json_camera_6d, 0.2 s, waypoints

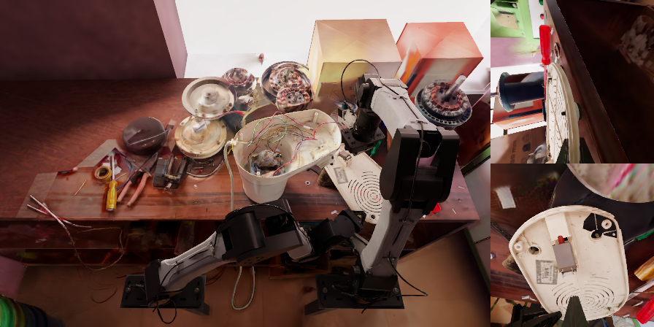R 324 -34 877, 8 53 84, 95 -30 10, 0. L 341 153 872, 80 -30 52, -25 63 73, 10. Camera 858, -2 -50 -87
{"right": {"position": [0.324, -0.034, 0.877], "rotation": [-0.303, -0.793, 0.528, 0.950, -0.296, 0.100], "gripper": 0.000}, "left": {"position": [0.341, 0.153, 0.872], "rotation": [0.550, 0.715, -0.431, -0.247, 0.633, 0.734], "gripper": 0.010}}

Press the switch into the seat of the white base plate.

{"right": {"position": [0.324, -0.045, 0.887], "rotation": [0.224, -0.816, 0.532, 0.964, 0.108, -0.242], "gripper": 0.000}, "left": {"position": [0.341, 0.153, 0.872], "rotation": [0.551, 0.713, -0.434, -0.248, 0.636, 0.731], "gripper": 0.000}}
